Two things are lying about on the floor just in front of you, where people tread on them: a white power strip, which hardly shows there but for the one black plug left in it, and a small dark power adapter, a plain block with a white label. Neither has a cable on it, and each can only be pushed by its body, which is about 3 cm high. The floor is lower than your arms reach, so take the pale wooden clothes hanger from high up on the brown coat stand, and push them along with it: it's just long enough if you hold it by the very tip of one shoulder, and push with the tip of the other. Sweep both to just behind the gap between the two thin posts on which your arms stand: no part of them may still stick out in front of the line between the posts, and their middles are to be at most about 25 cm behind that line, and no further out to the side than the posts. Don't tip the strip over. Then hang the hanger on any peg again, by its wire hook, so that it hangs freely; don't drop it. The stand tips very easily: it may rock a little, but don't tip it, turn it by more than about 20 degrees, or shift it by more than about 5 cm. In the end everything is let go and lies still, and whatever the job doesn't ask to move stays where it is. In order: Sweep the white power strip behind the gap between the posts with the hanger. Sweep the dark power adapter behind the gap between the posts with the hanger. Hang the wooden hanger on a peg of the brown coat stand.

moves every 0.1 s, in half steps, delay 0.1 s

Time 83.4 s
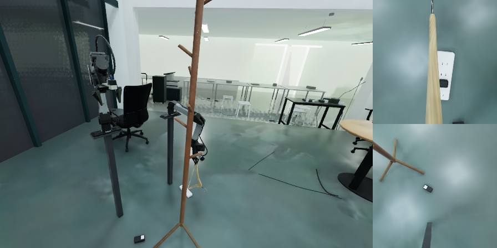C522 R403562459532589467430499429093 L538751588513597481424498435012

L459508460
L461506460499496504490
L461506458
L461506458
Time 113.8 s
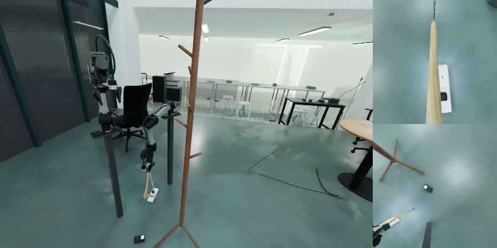C522 R403562459532589467430499429093 L425751550491596473405500532012

L476502504494510501490
L471502509494508503490
L464502516495506505490
L457502523497504507490
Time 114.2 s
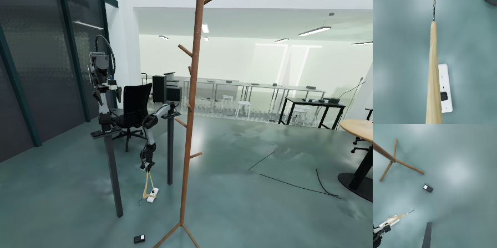C522 R403562459532589467430499429093 L423751551491596473406501535012

L454504530497502507490
L455504534499500506490
L457504535499498506490
L464504538
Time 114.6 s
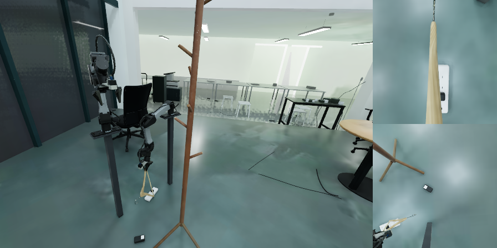C522 R403562459532589467430499429093 L416751555489596473407499537012

L468506540
L470506543
L470504541
L474504543
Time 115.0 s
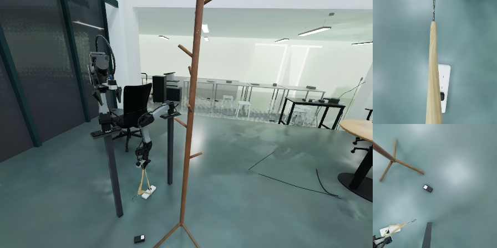C522 R403562459532589467430499429093 L410751561487596475407497538012

L474504541496496501490
L476504540496496499490
L476502540494496499490
L478502542494494499490
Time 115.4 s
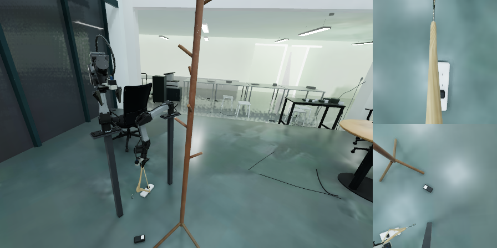C522 R403562459532589467430499429093 L405751568487596475408497538012

L480502540494494501490
L488502524494494501490
L492500515494496501490
L495500509492496499490
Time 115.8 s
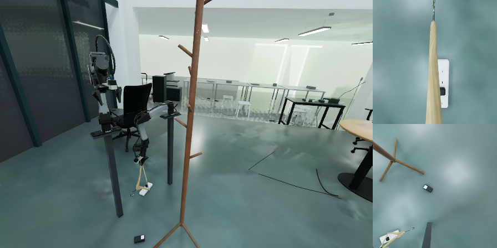C522 R403562459532589467430499429093 L402751575487596476407497537012

L502500498491498497490
L504498489491498497490
L511498480491498497490
L513498478491498497490
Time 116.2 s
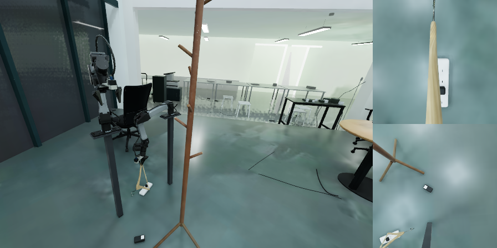C522 R403562459532589467430499429093 L402751576488596475407497536012

L514498475491500497490
L518498471489500496490
L518498471489502496490
L516498473489504496490
L512498476487504494490
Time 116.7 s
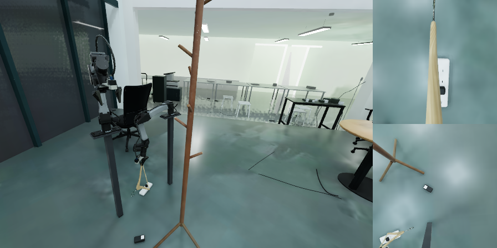C522 R403562459532589467430499429093 L403751575487596476406496535012

L511496478487504494490
L511496480487504494490
L511496480487504494490
L511496478487504494490
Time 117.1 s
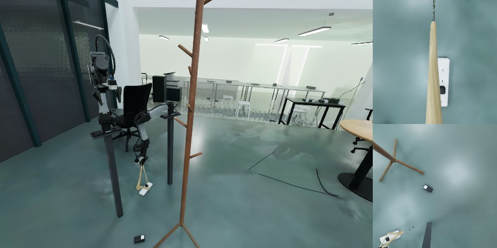C522 R403562459532589467430499429093 L403751575487596477406496535012

L508496476487502494490
L507496479487502496490
L509498480487500494490
L509498482489498496490
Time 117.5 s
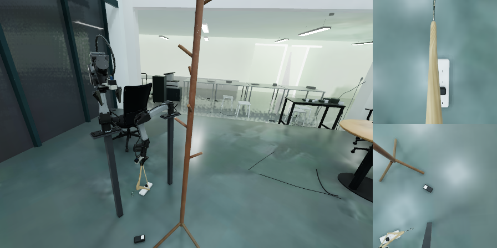C522 R403562459532589467430499429093 L403751574486596476407496537012

L511500490493498495490
L510502496
L506502501
L505502503
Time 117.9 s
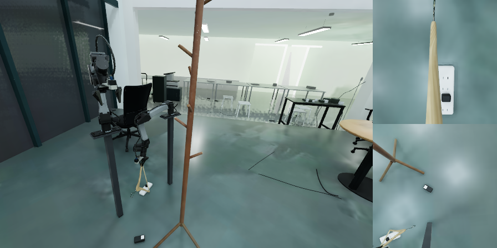C522 R403562459532589467430499429093 L403751572488595471407499537012

L505502503
L503504504
L503502506
L503502504
L503502504
L503502504
L503502504
L503502504
L503502504
L503502504
L503502504
L503502504
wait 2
L500502498
L499502492
L495500483500500502490
L492500473
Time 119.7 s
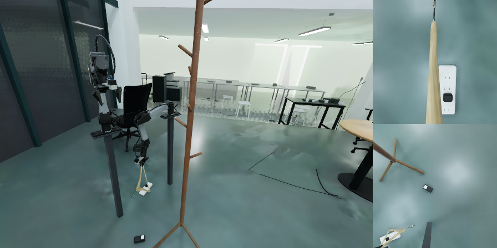C522 R403562459532589467430499429093 L404751571489595472407500536012

L488500478499502504490
L488500486
L486502504
L484502515501504504490
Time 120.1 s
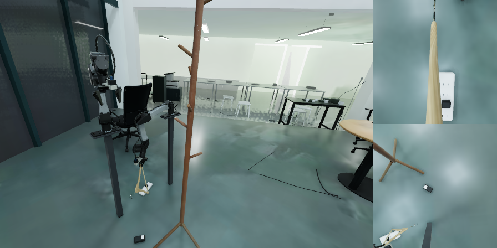C522 R403562459532589467430499429093 L402750567488595470406499535012

L479504522
L476502526
L471502533
L469502535501500504490
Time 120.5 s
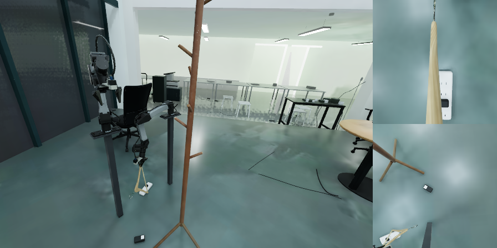C522 R403562459532589467430499429093 L401750569487595471407498536012

L467502538499498506490
L468502540499498506490
L463502544501498508490
L459502549502498510490
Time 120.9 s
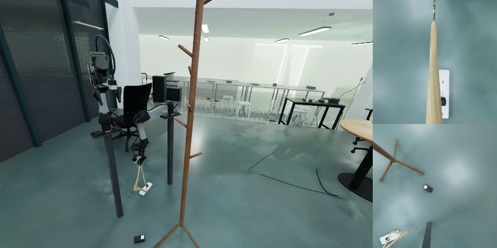C522 R403562459532589467430499429093 L398750574488594469407500537012

L458502551504496512490
L456502554506496513490
L461502545508496515490
L464502538509496517490
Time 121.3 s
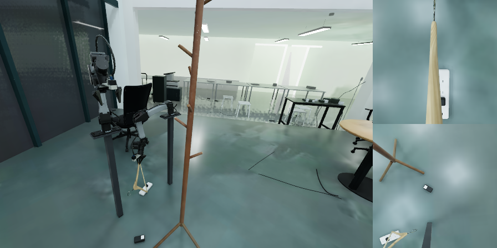C522 R403562459532589467430499429093 L395750578489593465407503538012

L465502536509496517490
L472502527508498515490
L477502520510498513490
L482502513510498513490
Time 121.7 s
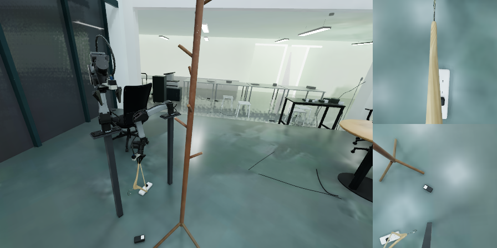C522 R403562459532589467430499429093 L395750580490593464407504537012

L485502510510498513490
L487502508510500511490
L488502504510500511490
L488500500508500511490
L486500502506502509490
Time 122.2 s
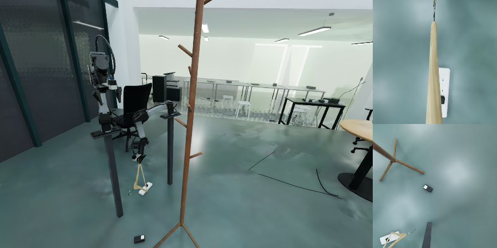C522 R403562459532589467430499429093 L396750579490593465407503536012

L483500507506502509490
L481500507506502509490
L481500507506502509490
L481500507506502509490
L481500507506502509490
L481500507506502509490
L481500507506502509490
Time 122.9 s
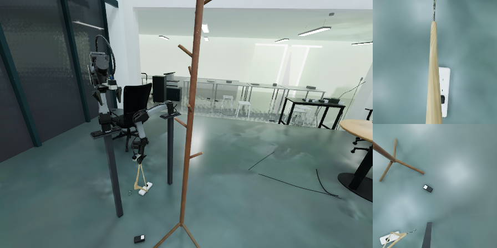C522 R403562459532589467430499429093 L396750579489593466407502536012

L481500507504502510490
L483500507504502510490
L483500507504500510490
L483500507503500508490
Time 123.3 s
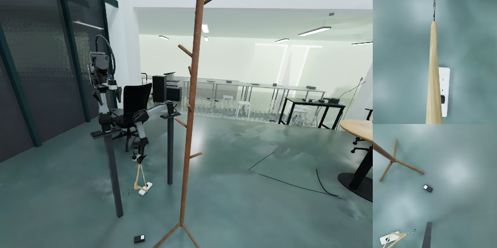C522 R403562459532589467430499429093 L396750579489594466407502536012

L487500506503500508490
L492500501
hold
L506500497
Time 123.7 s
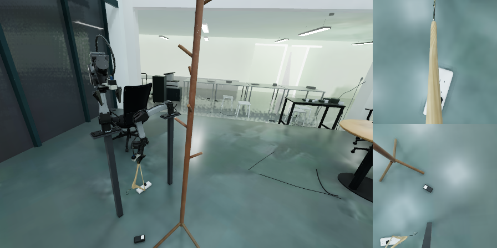C522 R403562459532589467430499429093 L393750580484594469407496537012

L508500497
L510500496497498494490
L509500494
L509500494
L510500496
